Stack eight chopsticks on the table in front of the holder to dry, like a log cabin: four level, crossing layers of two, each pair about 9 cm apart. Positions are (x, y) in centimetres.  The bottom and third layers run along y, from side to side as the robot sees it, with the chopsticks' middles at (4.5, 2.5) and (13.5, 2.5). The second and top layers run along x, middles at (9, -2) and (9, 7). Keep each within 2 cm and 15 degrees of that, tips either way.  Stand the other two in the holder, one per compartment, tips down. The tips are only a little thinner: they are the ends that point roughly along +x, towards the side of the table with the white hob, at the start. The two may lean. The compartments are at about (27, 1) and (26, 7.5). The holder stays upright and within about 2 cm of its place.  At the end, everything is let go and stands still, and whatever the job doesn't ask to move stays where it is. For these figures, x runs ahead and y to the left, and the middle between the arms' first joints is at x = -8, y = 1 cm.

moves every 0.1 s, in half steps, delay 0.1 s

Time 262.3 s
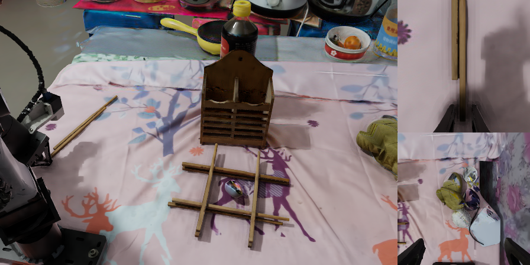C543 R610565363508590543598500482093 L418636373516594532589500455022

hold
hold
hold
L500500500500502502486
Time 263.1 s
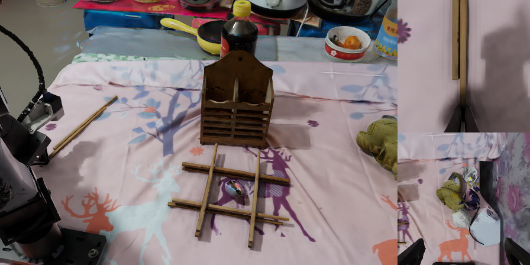C543 R610565363508590543598500482093 L418636373515594531589501455007

hold
hold
hold
L500500498500500500493
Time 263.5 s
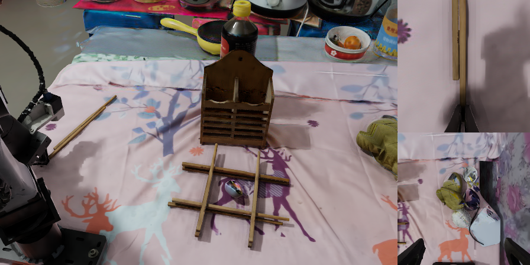C543 R610565363508590543598500482093 L418636373514594532589501455007

L500500498500500498493
L500500500500500498495
L500500500500500498495
L502500500500502498494
L502480500
L502460500
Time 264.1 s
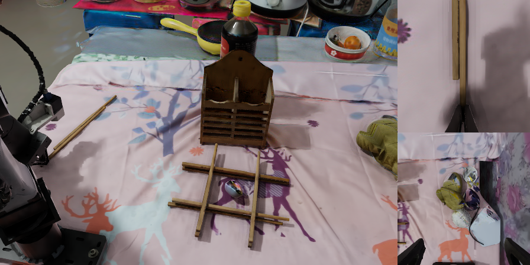C543 R610565363508590543598500482093 L418636373515594531589501455006

L515416505503510506494
L525378514509518515494
L552356517513534528494
L571358507513542536494
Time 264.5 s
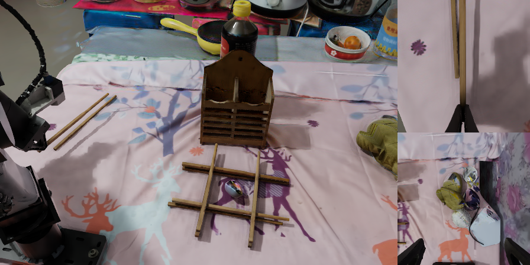C543 R610565363508590543598500482093 L422619377511592537583512446006

L583368499512544541494
L577372496514540544494
L568370504519536547495
L559366513524534551495
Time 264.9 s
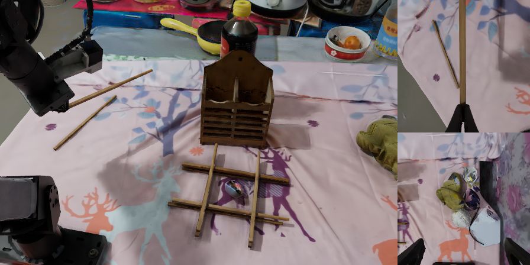C543 R610565363508590543598500482093 L440597377506590544556534424006

L557362520528534550494
L554364527530534551494
L554366527532540553494
L555364524534544555494
